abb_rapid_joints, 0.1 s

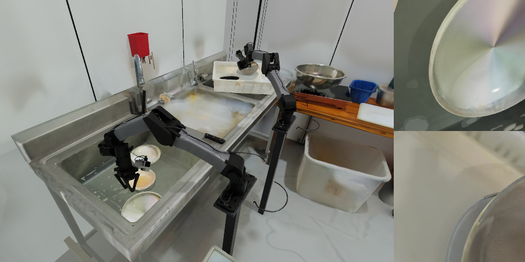R joints -42 152 145 -30 -2 -20, 523 -774 191, 62 -50 -60, -46 -85 24, 3. L joints 17 157 128 -75 -18 113, 414 498 -3, -31 24 -92, -93 11 34, 55. Camera -193 848 707, 48 -68 -55, -82 -58 0
T_ROB_R: MoveAbsJ [-42.0,151.8,145.2,-29.8,-2.5,-19.8], vmax, fine, tool0;
T_ROB_R: g_MoveTo 3.2;
T_ROB_L: MoveAbsJ [17.2,156.7,128.3,-74.6,-18.0,113.4], vmax, fine, tool0;
T_ROB_L: g_MoveTo 55.5;

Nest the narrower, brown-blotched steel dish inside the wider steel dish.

T_ROB_R: MoveAbsJ [-42.4,152.2,145.5,-27.0,-4.4,-21.6], vmax, fine, tool0;
T_ROB_R: g_MoveTo 0.0;
T_ROB_L: g_MoveTo 55.6;
